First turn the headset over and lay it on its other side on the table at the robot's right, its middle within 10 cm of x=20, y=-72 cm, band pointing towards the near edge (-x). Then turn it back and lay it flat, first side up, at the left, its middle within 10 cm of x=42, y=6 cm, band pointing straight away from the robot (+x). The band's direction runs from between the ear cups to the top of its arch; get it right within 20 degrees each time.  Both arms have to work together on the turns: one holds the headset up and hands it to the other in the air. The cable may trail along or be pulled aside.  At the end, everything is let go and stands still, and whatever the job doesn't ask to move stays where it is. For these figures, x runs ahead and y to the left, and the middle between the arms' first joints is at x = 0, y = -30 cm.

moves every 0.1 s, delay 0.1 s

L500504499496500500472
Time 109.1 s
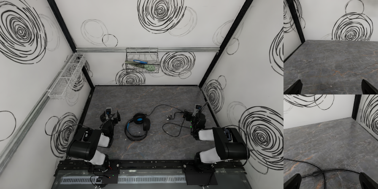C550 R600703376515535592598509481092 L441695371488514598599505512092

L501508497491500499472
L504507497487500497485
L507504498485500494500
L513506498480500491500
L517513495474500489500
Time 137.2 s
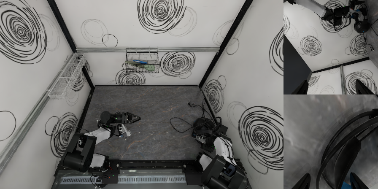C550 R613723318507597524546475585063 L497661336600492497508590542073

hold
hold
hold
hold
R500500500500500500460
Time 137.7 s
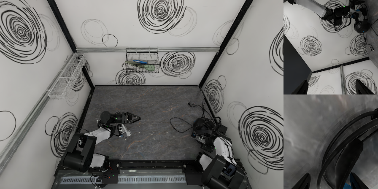C550 R613723318507597524546475585063 L497661336600492497508590542073

R500500500500500500460
R500500500500500500460
R500499500501500500469
R500499500501500500470
R500499500501500500471
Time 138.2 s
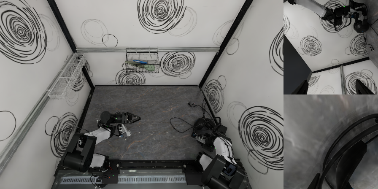C550 R613723318507597524546476586030 L497661336600492497508590542073

R499500500500500500471
R495492499500503503490 L500500500491501500500
R492485498499506506490 L500499500483501500500
R485470510502513512490 L500500500472502500500
R480456524506519516490 L500500500465502500500
R469446545511524524490 L499501500457502499500
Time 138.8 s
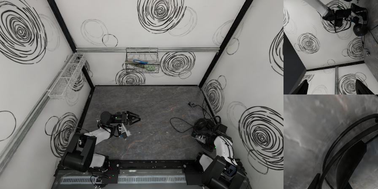C550 R609719318501598520554483582029 L497661336600492497508597522073

R463441562515529530490 L499503500451502499500
R453441569515529537490 L500504501448503499500
R447443569513528541490 L500505502446503499500
R441443564510524544490 L500505503446502499500
R438441561507522546490 L499505502446502499500
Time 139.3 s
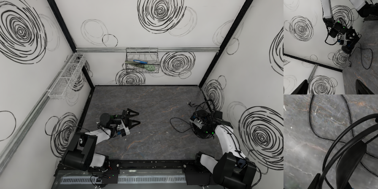C550 R593703337472591530580505560029 L497662336600490498508593463073

R436438558505519548490 L500505502447502499500
R435436555504516548490 L500504502447502499500
R433434550501512548490 L500504502447502498500
R432433545499509549490 L500504501447503498500
R431431539496506548490 L500503501447503498500
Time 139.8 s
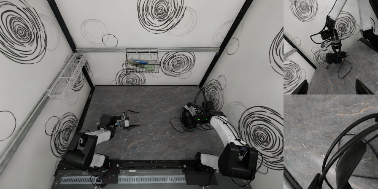C550 R569690351437571532577552537029 L497663336599490502507551414073

R430429535493504548490 L499503501448503498500
R430428528491501546490 L500503501448502498500
R430426523490498545490 L500504500448502498500
R432427516489496543490 L500503500448502498500
R434431508488494540490 L500504500448503498500
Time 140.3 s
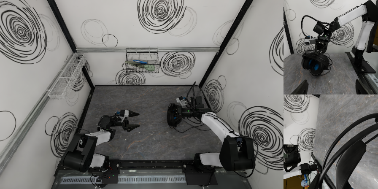C550 R543677359412540525544589513029 L496664336599489504503491401073

R438438499486491537490 L500505501449503498500
R441440493486489534490 L500505500450503497500
R449444490489488529490 L500503500458502498500
R455446487493488525490 L500502499465502498500
R467454488500490519490 L501500499478501499500
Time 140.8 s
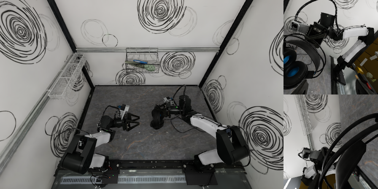C550 R520669356402515510513598484029 L496666336599490507499437422073

R476462488506491515490 L502501499486501499500
R488468492509494511490 L502501499493500499500
R495471496511496509490
R498472497512497507490
R499474497513498507490
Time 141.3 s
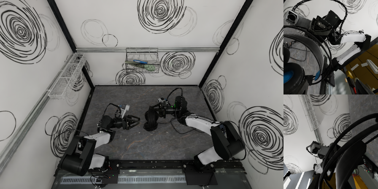C550 R515666354400508505506597478029 L497666335599491507498427432073

R499476497512498506490
R499476498512498506490 L500500500503499500500
R499477498512498505490 L500499500503500500500
R499479498511498505490 L500499500503500500500
R499482499509499504490 L500499499503500500500
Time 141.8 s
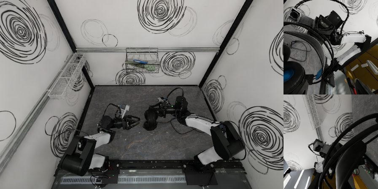C550 R515664354400505503504598483029 L497666335599490508498427432073

R499485500507500503490
R499489501505500502490
R499491501503500501490
R500493501
R500495501
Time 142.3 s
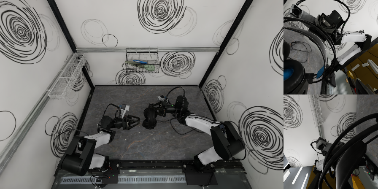C550 R514660354400502502502599488029 L497666335599490508498428430073

R500498500
hold
hold
L510501501499500499500
L520501501497500498500
L528501503496500497500
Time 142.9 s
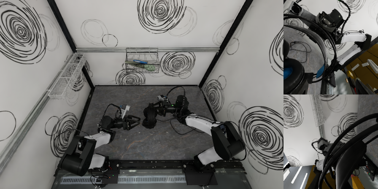C550 R514660354400502502501599489029 L500666334599490505496428431073

L529499509495498496500
R500502501 L519496513498496496500
R500502501 L518491514500495497500
L517488512501496497500
L519489512501497498500
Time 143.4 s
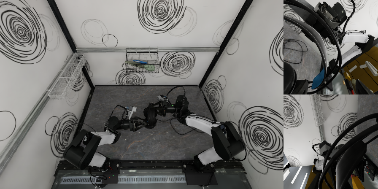C550 R514660354400502502502599489029 L509667334599487506494425434073

L514494511
L512499512499497500500
L511499510499497501500
L512499510
L512497509
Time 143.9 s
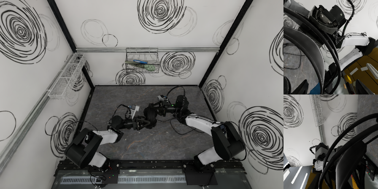C550 R514660354400502502502599489029 L513666334599486507494426433073

L512497509
L512498509
L510499509
L507500509
L504499508
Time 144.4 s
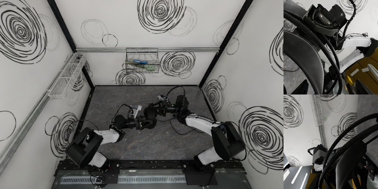C550 R514660354400502502502599489029 L516665335599487507495426433073

L504499507
L504499507
L503498506
L503499505
L501500503
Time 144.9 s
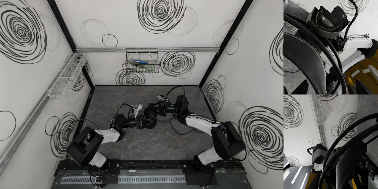C550 R514660354400502502502599489029 L517665336599487508496426433073

hold
hold
hold
hold
hold
L500499499500501500460
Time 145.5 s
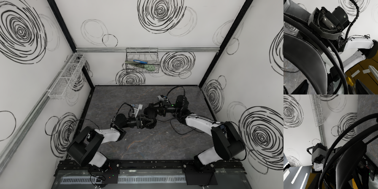C550 R514660354400502502502599489029 L517665337599487508496426433073

L500499499500501500460
L500500499500501500460
L500500499499501500466
L500501499499500500471
L500502499499500500475
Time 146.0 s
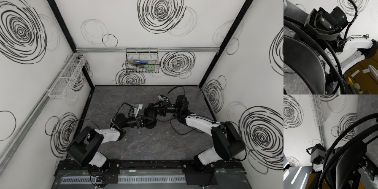C550 R514660354400502503502599489029 L517664337599487508495426433025

L500502500499500500475
L500502500499500500475
R500500500500500500527
R500500500500500500527
R500500500500500500524
R501503499 L499496499
R501503499 L499495499
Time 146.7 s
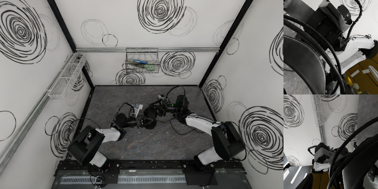C550 R514659354400502503501599490055 L518666337599488508496424435025

R500503499 L499495498
R510503494499497500519 L494502507497497502490
R519503489499494500519 L489508516492494505490
R534504487498494499510 L484513534484487510490
R546505488498495499500 L479515550478480514490
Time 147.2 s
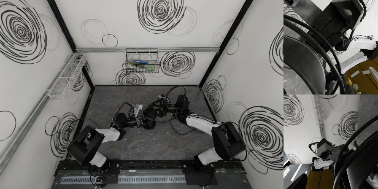C550 R517659353400501500501600490074 L516668339599492511500421439025

R548503490498497499500 L473519568471473519490
R543504491498497499500 L469522577468469522490
R531513495495499499500 L464517574469469523490
R523520500492502498500 L460513568471470524490
R514520500491501498500 L454519559470471525490
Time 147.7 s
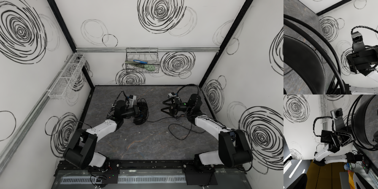C550 R533655353400499502499600496074 L505671368587524544536409478025

R508516499492501499500 L449528553468471526490
R504514497493500499500 L443535543466472526490
R503514497493500499500 L439536536466472526490
R503514498493500499500 L434534527466473526490
R503514498493500499500 L431532520466473527490
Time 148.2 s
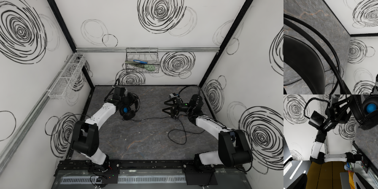C550 R534656353400500502500600495074 L486679390555563555560424527025

R503512499493500499500 L428534511465474527490
R502508500495500499500 L426536502464474527490
R501505500496500499500 L424540492462474526490
R500504500 L422541484461474527490
R500503500 L424544477461475526490
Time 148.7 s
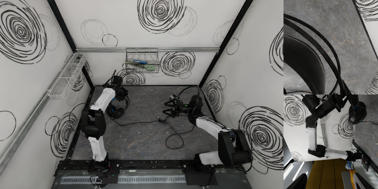C550 R535659353400501502500599489074 L462690401518590539562459567025

L426547472460477525490
L436549469463480522490
L445548468466484519490
L457544468471488514490
L467537472475491511490
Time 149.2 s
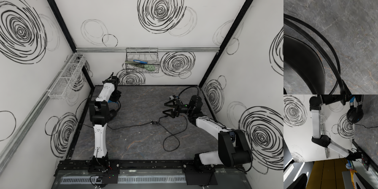C550 R535659353400501502501599489074 L442710403492599510549495587025

L475529475480493509490
L480525477482495507490
L484519477485496506490
L486515480486497505490
L488511481489497504490
